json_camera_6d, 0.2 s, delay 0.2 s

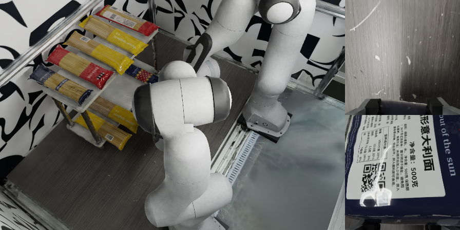R 94 -47 1316, 3 80 59, -82 -32 47, 45. L 9 74 1245, 30 42 86, -84 -31 45, 45. Camera 1177, -2 -53 -84
{"right": {"position": [0.094, -0.047, 1.316], "rotation": [-0.564, 0.504, -0.654, -0.825, -0.316, 0.469], "gripper": 0.045}, "left": {"position": [0.009, 0.074, 1.245], "rotation": [-0.454, 0.852, -0.259, -0.839, -0.311, 0.446], "gripper": 0.045}}

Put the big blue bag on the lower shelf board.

{"right": {"position": [0.070, -0.076, 1.285], "rotation": [-0.556, 0.494, -0.669, -0.831, -0.306, 0.465], "gripper": 0.045}, "left": {"position": [-0.010, 0.038, 1.216], "rotation": [-0.449, 0.866, -0.223, -0.829, -0.310, 0.465], "gripper": 0.045}}
